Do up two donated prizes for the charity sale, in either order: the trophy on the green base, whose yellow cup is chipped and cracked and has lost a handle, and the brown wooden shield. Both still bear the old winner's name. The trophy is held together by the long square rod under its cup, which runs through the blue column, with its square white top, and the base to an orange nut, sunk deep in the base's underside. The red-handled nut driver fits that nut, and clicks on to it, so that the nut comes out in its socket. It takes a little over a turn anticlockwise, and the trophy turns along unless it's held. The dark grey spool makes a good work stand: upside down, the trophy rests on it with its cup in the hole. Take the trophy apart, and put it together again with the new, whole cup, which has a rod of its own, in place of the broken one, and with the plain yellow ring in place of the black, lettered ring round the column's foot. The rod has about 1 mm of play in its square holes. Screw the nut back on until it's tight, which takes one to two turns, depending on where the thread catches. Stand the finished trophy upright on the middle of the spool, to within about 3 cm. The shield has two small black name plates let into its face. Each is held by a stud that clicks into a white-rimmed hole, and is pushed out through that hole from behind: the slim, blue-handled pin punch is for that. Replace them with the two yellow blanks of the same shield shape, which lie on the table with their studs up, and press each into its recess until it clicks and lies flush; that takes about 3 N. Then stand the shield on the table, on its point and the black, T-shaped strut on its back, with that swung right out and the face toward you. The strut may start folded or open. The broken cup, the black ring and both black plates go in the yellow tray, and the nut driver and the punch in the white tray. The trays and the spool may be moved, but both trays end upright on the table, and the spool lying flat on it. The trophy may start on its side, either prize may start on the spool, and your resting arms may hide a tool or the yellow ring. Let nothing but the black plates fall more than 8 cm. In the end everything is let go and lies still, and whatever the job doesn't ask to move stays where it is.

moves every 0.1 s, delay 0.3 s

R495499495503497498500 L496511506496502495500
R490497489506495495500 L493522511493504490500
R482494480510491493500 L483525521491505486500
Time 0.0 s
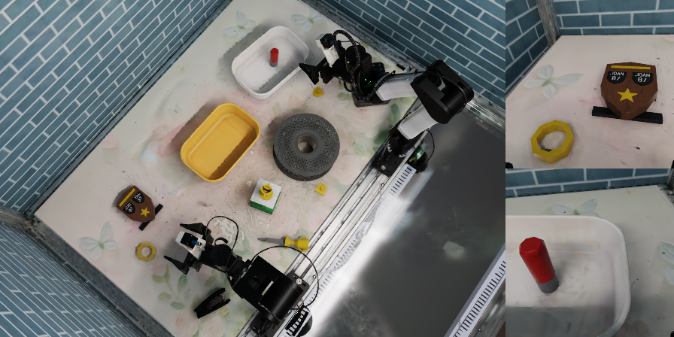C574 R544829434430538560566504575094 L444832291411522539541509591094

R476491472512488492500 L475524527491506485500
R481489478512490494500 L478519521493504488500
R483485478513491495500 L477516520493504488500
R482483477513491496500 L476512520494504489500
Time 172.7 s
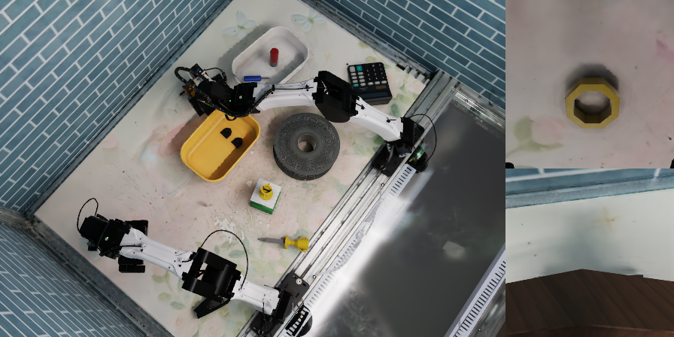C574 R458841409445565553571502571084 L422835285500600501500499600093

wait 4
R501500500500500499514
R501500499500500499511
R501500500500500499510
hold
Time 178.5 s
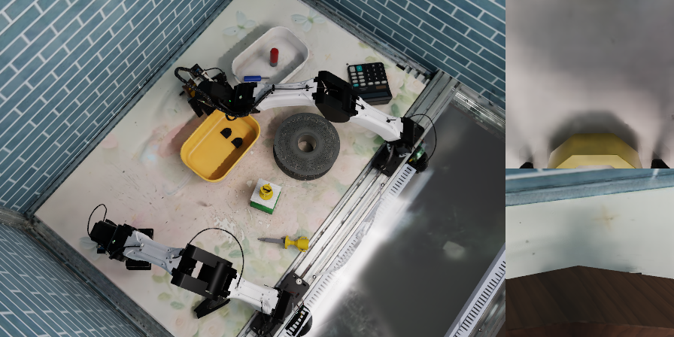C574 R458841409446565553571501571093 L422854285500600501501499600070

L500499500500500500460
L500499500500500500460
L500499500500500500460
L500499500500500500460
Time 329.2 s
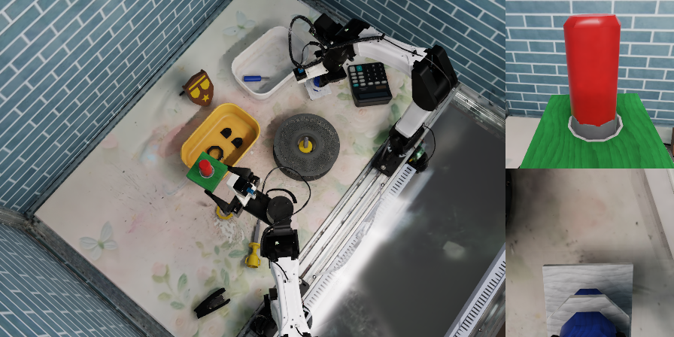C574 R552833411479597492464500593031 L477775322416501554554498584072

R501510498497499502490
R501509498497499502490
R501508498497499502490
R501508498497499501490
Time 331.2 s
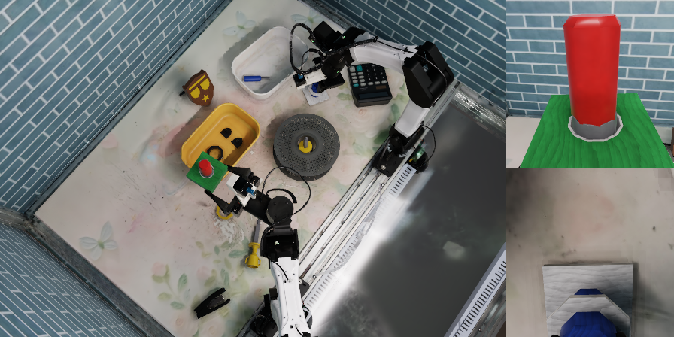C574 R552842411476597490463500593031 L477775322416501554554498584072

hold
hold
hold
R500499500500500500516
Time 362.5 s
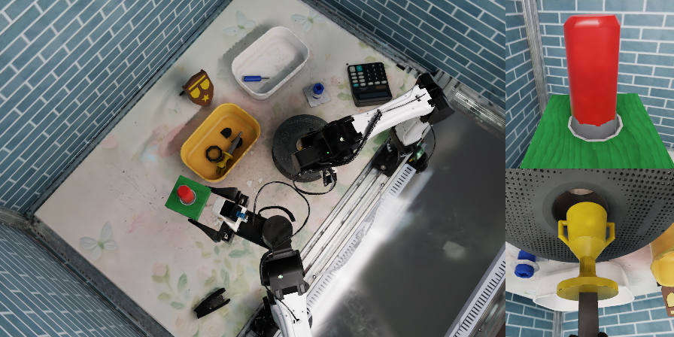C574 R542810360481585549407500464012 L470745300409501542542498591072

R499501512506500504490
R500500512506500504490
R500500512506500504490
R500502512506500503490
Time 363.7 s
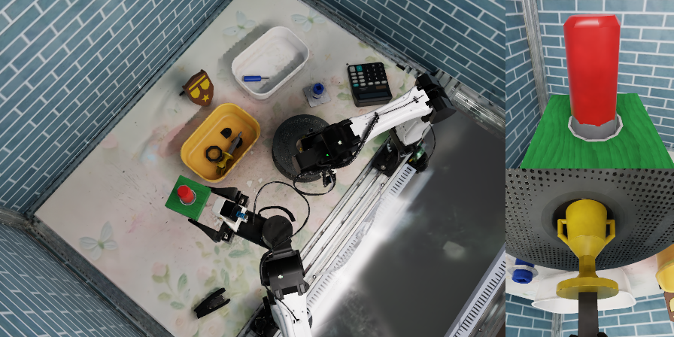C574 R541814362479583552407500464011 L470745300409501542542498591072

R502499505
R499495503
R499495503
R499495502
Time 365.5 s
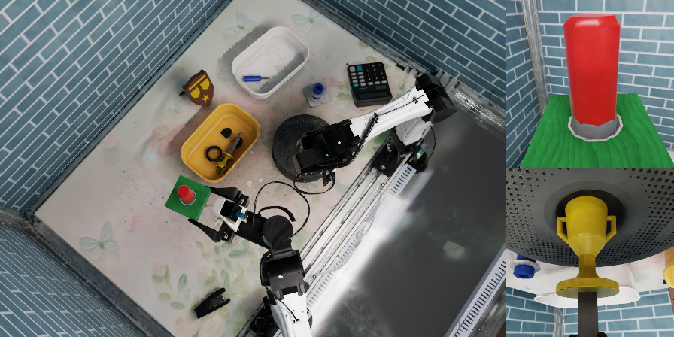C574 R542815364479581555407500464011 L470745300409501542542498591072

hold
R499500497501499500490
R498499495502499501490
R498499495
R499501497
R499502498
R500503498
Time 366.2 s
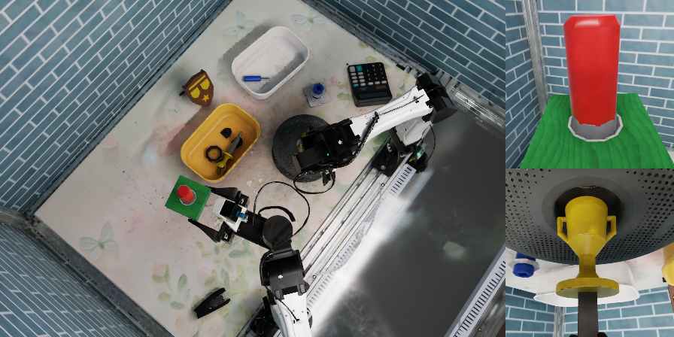C574 R541814364478581555407499464011 L470745300409501542542498591072

R500503498
R500503498
R500503498
R500503499
R500504499
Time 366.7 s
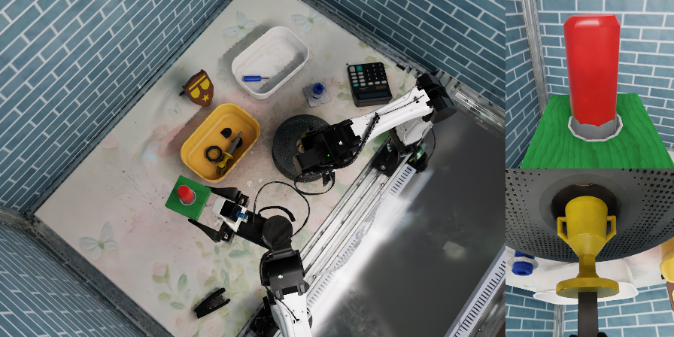C574 R541814363478580555407499464011 L470745300409501542542498591072

R500504500
R500503500
R500502500
hold
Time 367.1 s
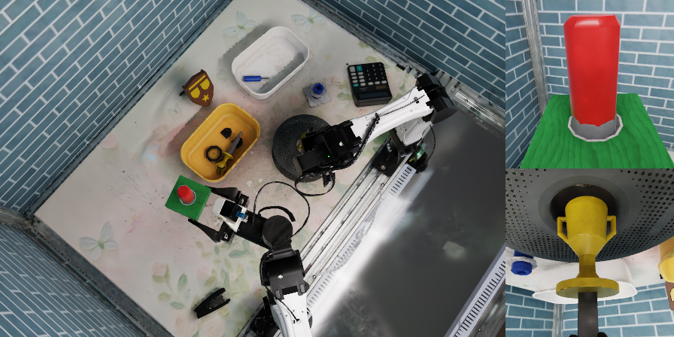C574 R541814363478580556407499464011 L470745300409501542542498591072

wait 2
R501503500
R501504500
R501506500
R501507500
R500509500
R499511500
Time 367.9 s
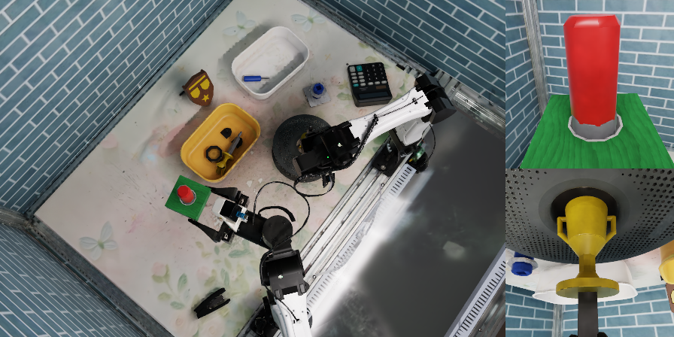C574 R541815363478580556407500464011 L470745300409501542542498591072

R499512500
R499512499
R498511499
R498511499
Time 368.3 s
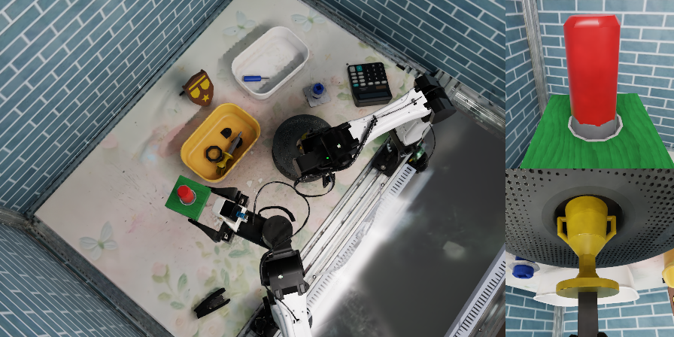C574 R542817363479580556407501464011 L470745300409501542542498591072

R498511499
R498511500
R498511499
R498512500
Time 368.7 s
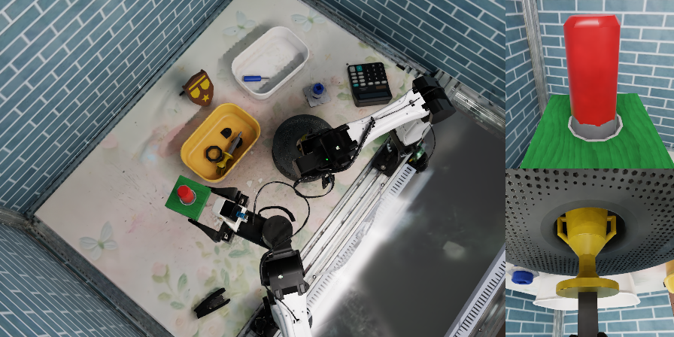C574 R542820363479580556407501464011 L470745300409501542542498591072

R499511500
R499511500
R498511500
R498511500
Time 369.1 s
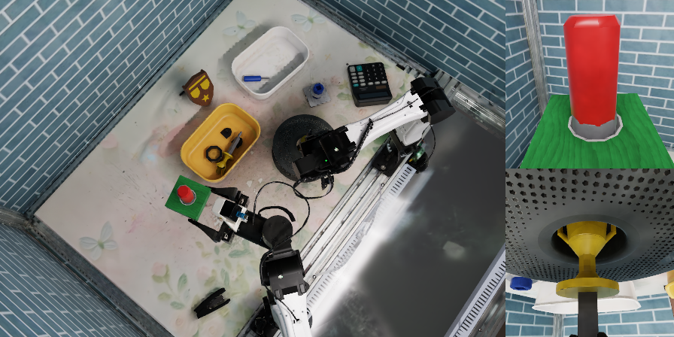C574 R542822363479580556407501464011 L470745300409501542542498591072

R498511500
R499511500
R499511500
R499511500
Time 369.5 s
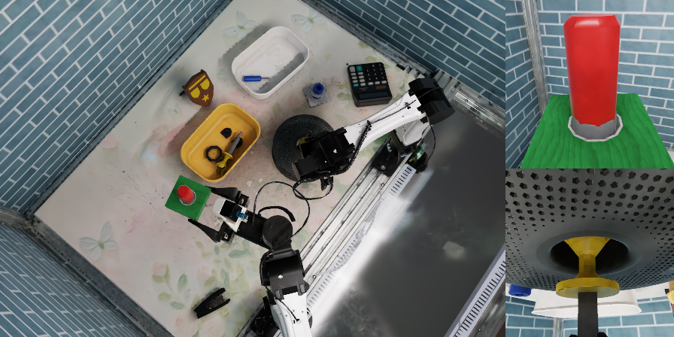C574 R542825363479580556407501464011 L470745300409501542542498591072

R498512500
R498511500
R498511500
R499510500
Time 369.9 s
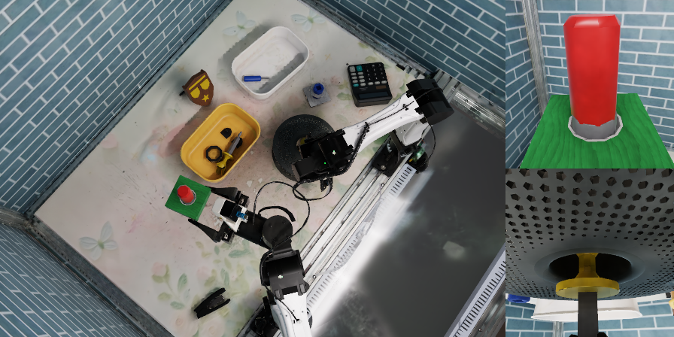C574 R542827363479580556407501464011 L470745300409501542542498591072

R499508500
R499506501
R499504500
R500503501
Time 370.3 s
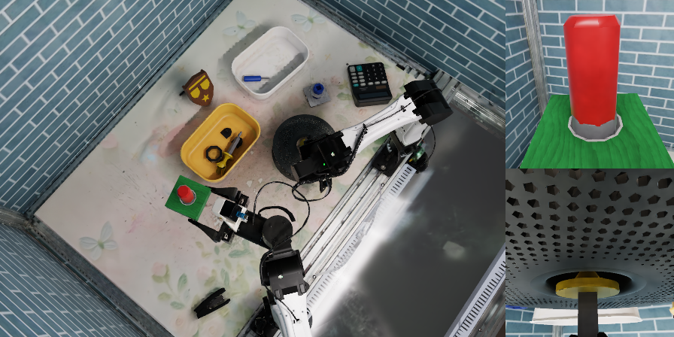C574 R542830363479580556407501464011 L470745300409501542542498591072

R500503501
R500503501
R500503501
hold
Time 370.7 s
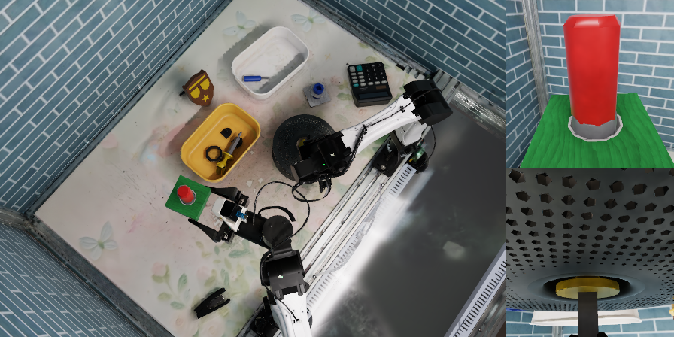C574 R541830363478580556407500464011 L470745300409501542542498591072

hold
hold
hold
hold
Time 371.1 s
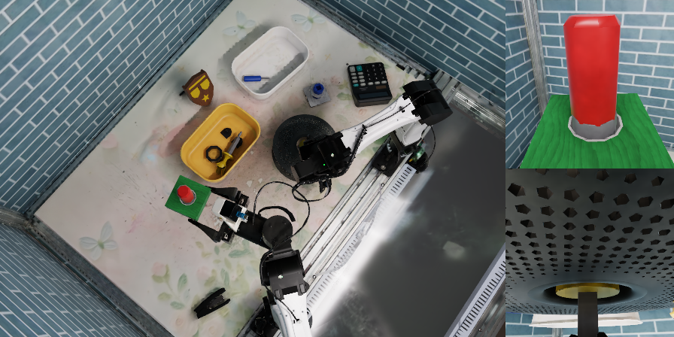C574 R542831363478580556407500464011 L470745300409501542542498591072

hold
R500500500500500499514
R500500500500499499514
R500500500500499499512
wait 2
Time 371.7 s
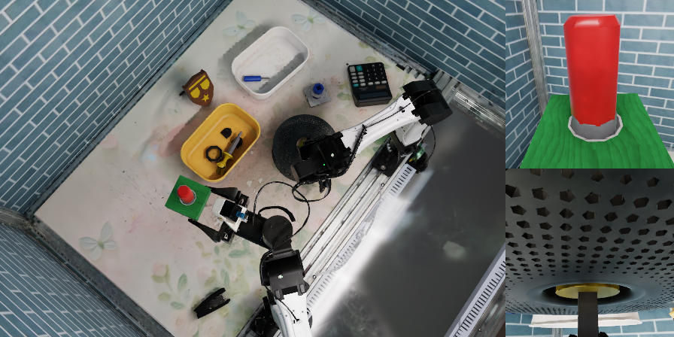C574 R541831363478580556407500464023 L470745300409501542542498591072

hold
hold
hold
R508492497501502499500
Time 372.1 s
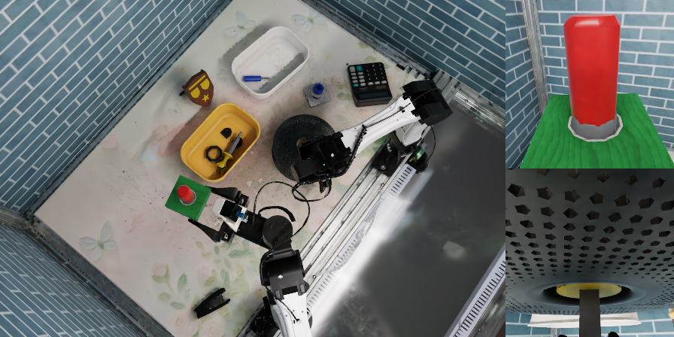C574 R541831363478580556407500463024 L470745300409501542542498591072

R515484494501504497500
R516472488500504498533
R513463481499503500533
R507459486493508503517
R504458494488512505500
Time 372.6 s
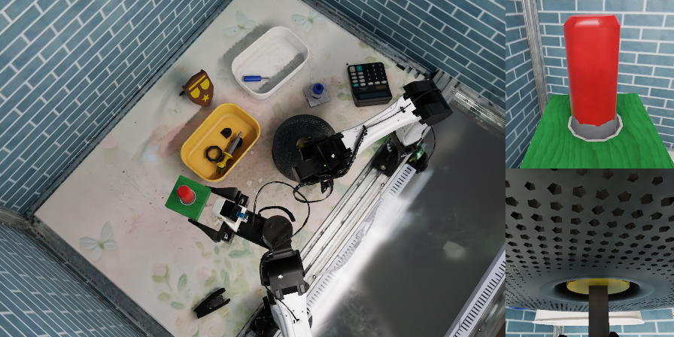C574 R543828362480580557407502464039 L470745300409501542542498591072

R502467506484517505500
R503475513482520505500
R505484518481522504500
R505489518481522504500
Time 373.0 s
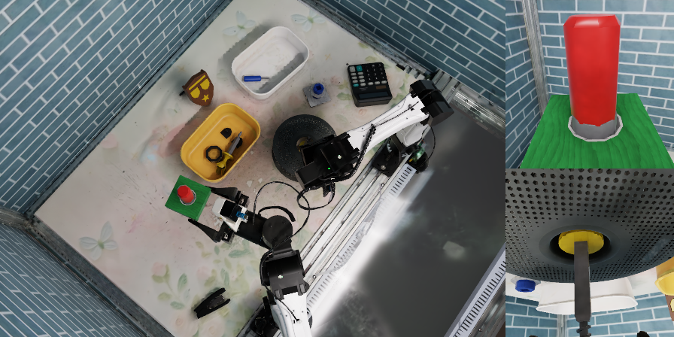C574 R542816358479583552405495471056 L470745300409501542542498591072

R504493518481522505500
R503494517481521505500
R502495517481521506500
R501496517481522507500
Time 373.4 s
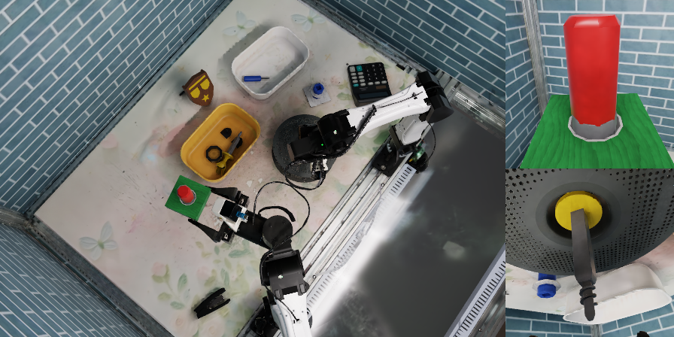C574 R542814367489589544401491495056 L470745300409501542542498591072

R501497517482522508500
R499497517482522509500
R499498517483521510500
R499499518483521510500
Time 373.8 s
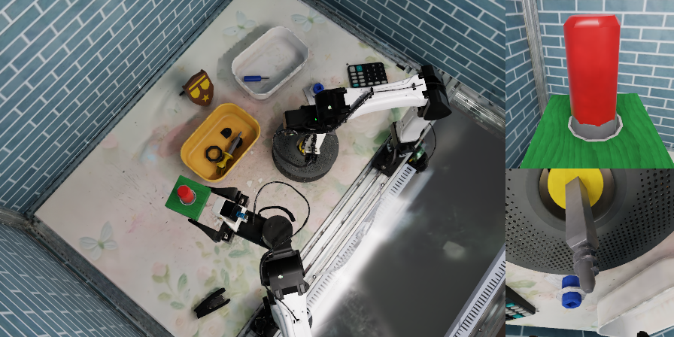C574 R544816376498594533402491520056 L470745300409501542542498591072

R501500519484521510500
R502502520484522510500
R504503520485521510500
R504503519485521510500
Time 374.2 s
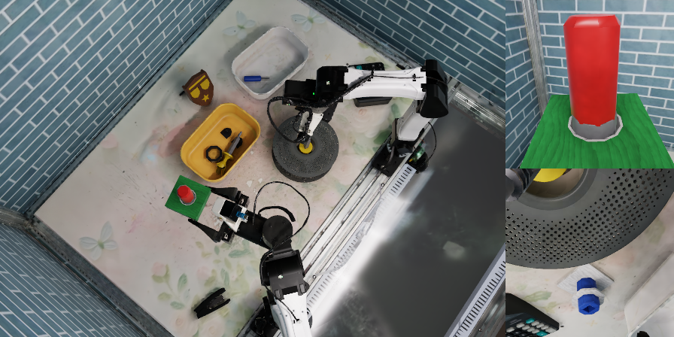C574 R545817384500597522409491540056 L470745300409501542542498591072

R505503519486521511500
R505503520486521512500
R505503520487522513500
R504502520487522514500
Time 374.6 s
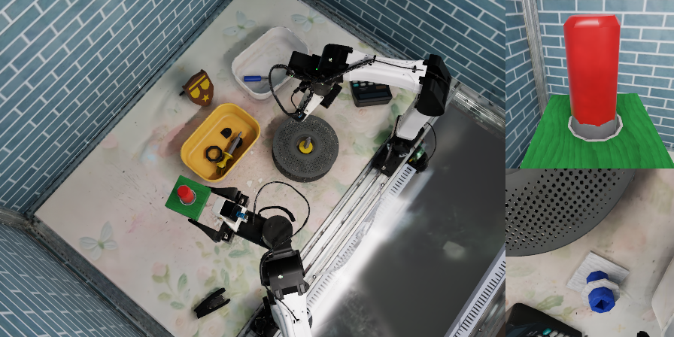C574 R549820395500600509423494564056 L470745300409501542542498591072

R503500518488520514500
R501499515489518514500
R498497508491513513500
R497497505493511512500
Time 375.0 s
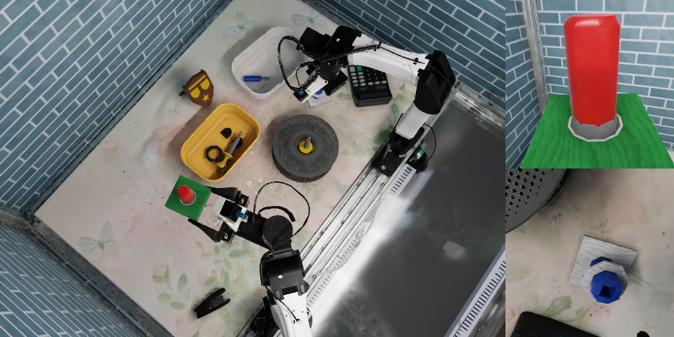C574 R554824405495600499441497581056 L470745300409501542542498591072

R496496503494509511500
R496496503494509511500
R495494502495507510500
R495494501496507509500
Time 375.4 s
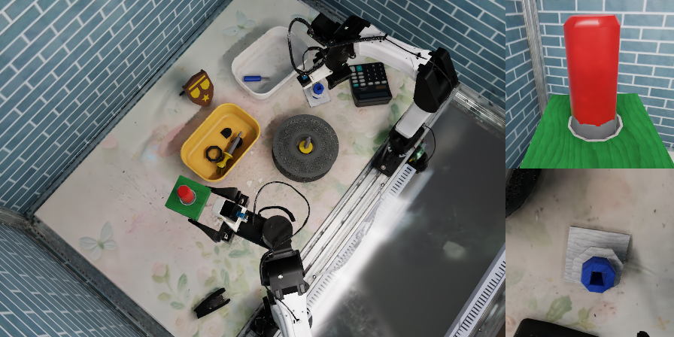C574 R556825409489599494451499587056 L470745300409501542542498591072

R495495501496506509500
R496495502496507509500
R496495501496506508500
R495495499497505508500
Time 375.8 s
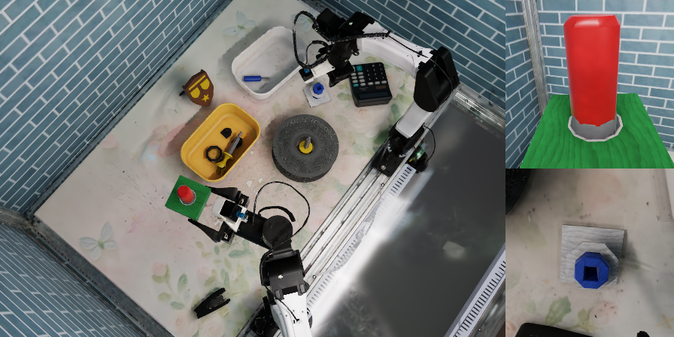C574 R557825411485599493457500590056 L470745300409501542542498591072

R494495499497504508500
R494495498497504508500
R493493498498503507500
R492493496498502507500
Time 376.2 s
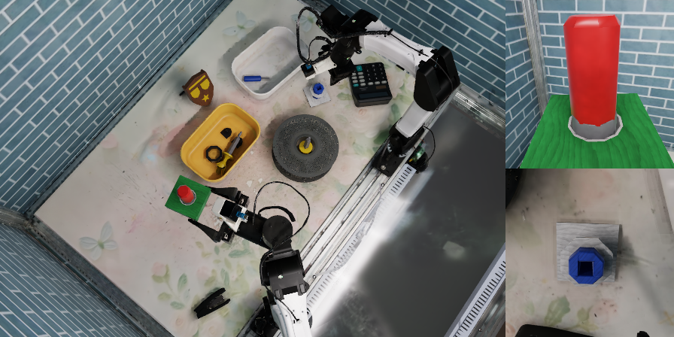C574 R558826413483598491461501592056 L470745300409501542542498591072

R492493495498502507500
R492493495498502507500
R493493496498502506500
R494493497499502505500
R496495498500501504500
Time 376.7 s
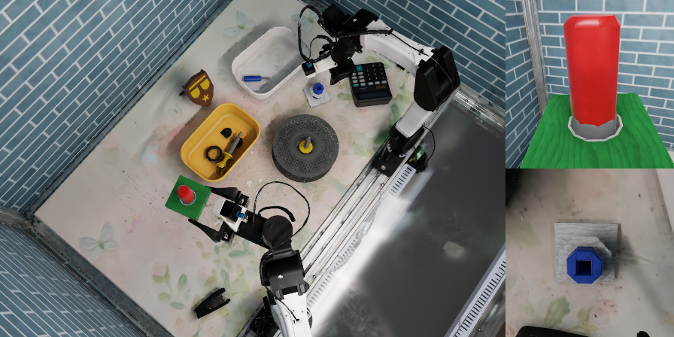C574 R558826413481598491462502592056 L470745300409501542542498591072

R497497499
hold
hold
hold
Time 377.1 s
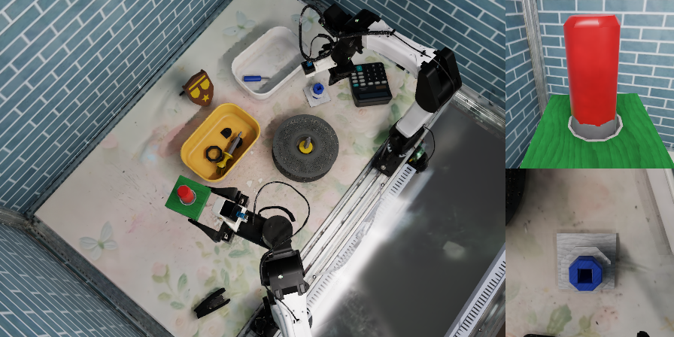C574 R556824412477597490463500593056 L470745300409501542542498591072

hold
R497508500500501500500
R493515500501501501500
R492524499501502500500
R491528500
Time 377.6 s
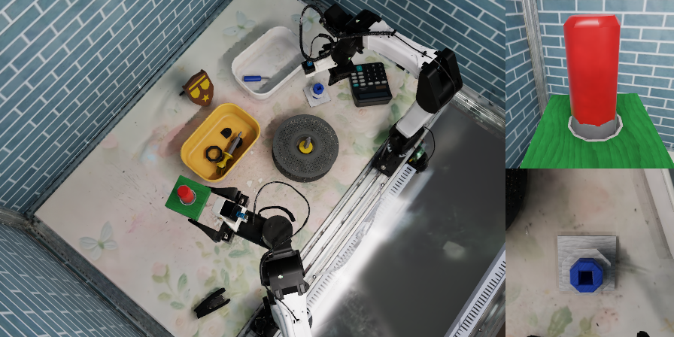C574 R556825412476597490463501593056 L470745300409501542542498591072

R491521501
R492519502
R493519502501501499500
R495517501
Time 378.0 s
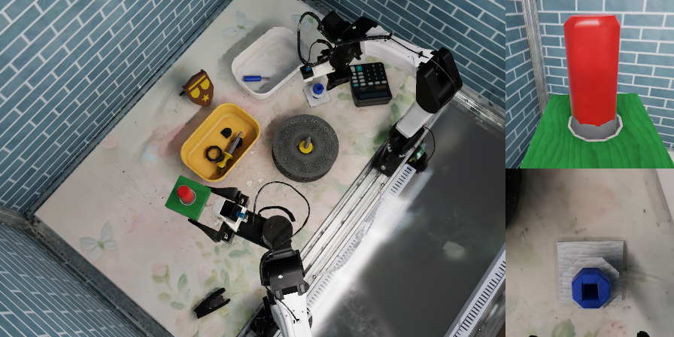C574 R555831410476597490465501594056 L470745300409501542542498591072

R496518501
R496517502
R497515501
R497515501
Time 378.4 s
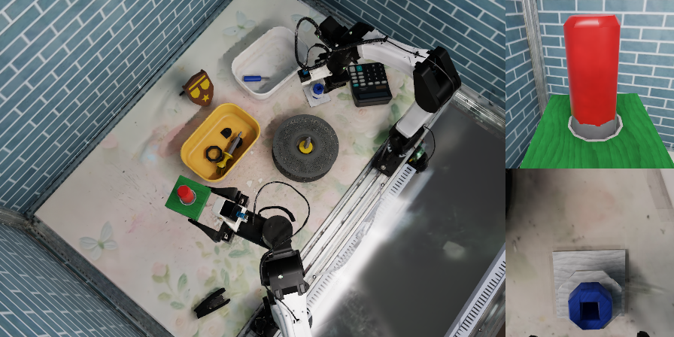C574 R554835410475596491466500594056 L470745300409501542542498591072

R497514501
R497515501
R498513500
R498513501
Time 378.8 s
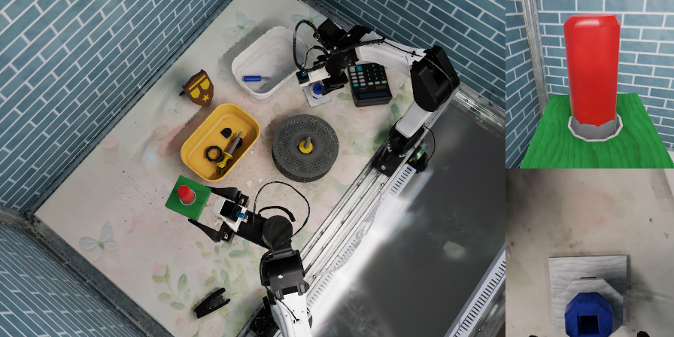C574 R553838410475596491467500594056 L470745300409501542542498591072

R498514501
R498513501
R499511500
R499507501
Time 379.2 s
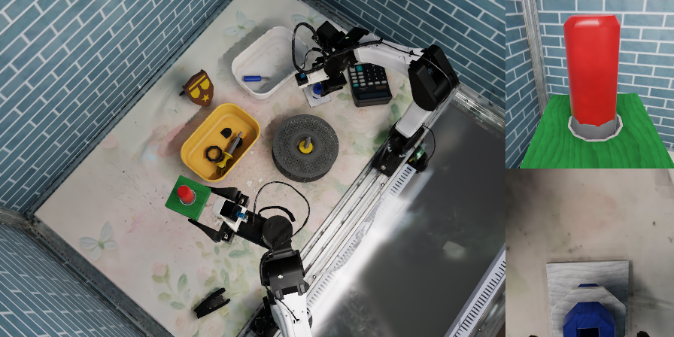C574 R552840410474596491467500594056 L470745300409501542542498591072

R500507501
R500507501
R501507501499499497500
R501506501500499497460
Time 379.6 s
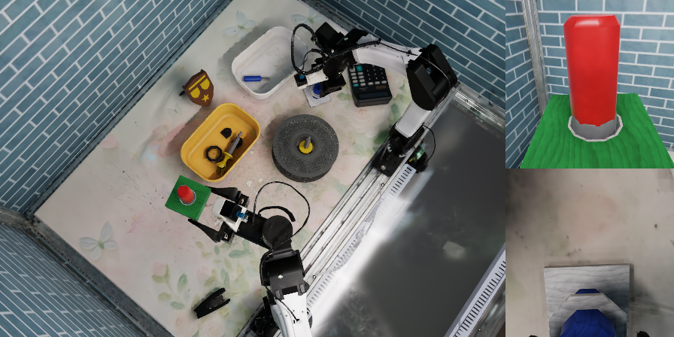C574 R552841410474596491467500594056 L470745300409501542542498591072

R501503501500499498460
R500499502501499500463
R500498502501499500470
R500498501501499500470
